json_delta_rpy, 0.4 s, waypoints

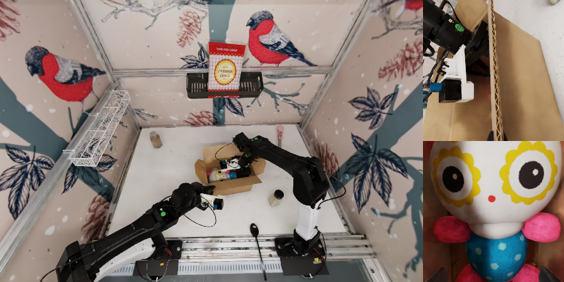R 315 -55 92, -6 30 -95, 99 15 -1, 75. L 197 66 186, 60 -69 -41, -60 -6 -80, 3. Camera -118 70 874, 64 0 -77, -2 -100 -1

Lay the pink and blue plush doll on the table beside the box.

{"right": {"position": {"x": -0.3, "y": 1.0, "z": -26.9}, "rotation": {"roll": -0.6, "pitch": 0.0, "yaw": -0.2}, "grip": 0.80}, "left": {"grip": 0.02}}
